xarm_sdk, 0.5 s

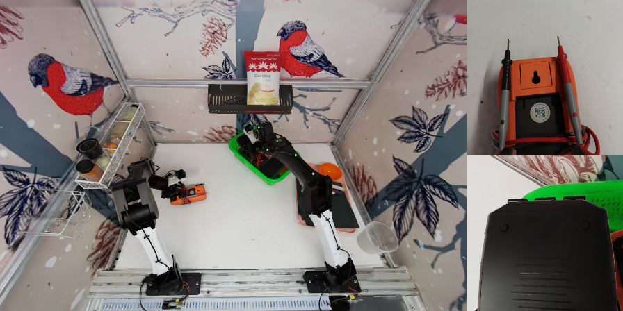R 576 -5 153, 55 45 -70, 60 -80 -4, 69. L 366 320 84, 11 -69 -72, -98 -19 2, 36. Camera -91 91 887, 64 -2 -77, -1 -100 1
right.set_servo_cartesian([575.6, -4.6, 153.2, -176.9, -45.6, 34.8])
right.set_gripper_position(653)
left.set_servo_cartesian([366.2, 320.2, 83.9, 178.1, -44.0, -77.7])
left.set_gripper_position(343)

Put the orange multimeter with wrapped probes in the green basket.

right.set_servo_cartesian([584.7, -4.8, 161.5, -178.2, -47.8, 34.5])
right.set_gripper_position(263)
left.set_servo_cartesian([368.1, 319.3, 86.8, 178.9, -45.4, -78.3])
left.set_gripper_position(356)
